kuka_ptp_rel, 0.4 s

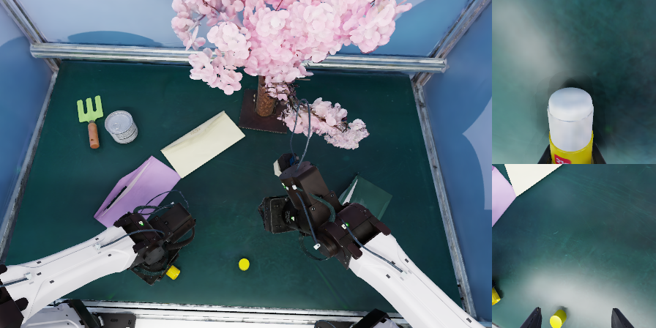R joints 37 74 59 -43 -5 27, 251 -97 160, 37 39 -85, 24 -92 -31, 54. L joints -45 86 43 -51 2 -103, 143 156 15, -7 2 -100, 84 -54 -7, 24. Camera 41 -32 843, 42 0 -91, 4 -100 2

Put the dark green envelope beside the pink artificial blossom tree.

R: PTP_REL {A1 -5.03, A2 -0.70, A3 -1.45, A4 -1.79, A5 0.15, A6 -20.08}
R: GRIP(61.7)
L: PTP_REL {A1 0.05, A2 -0.41, A3 0.21, A4 -1.27, A5 0.14, A6 0.11}
L: GRIP(45.6)
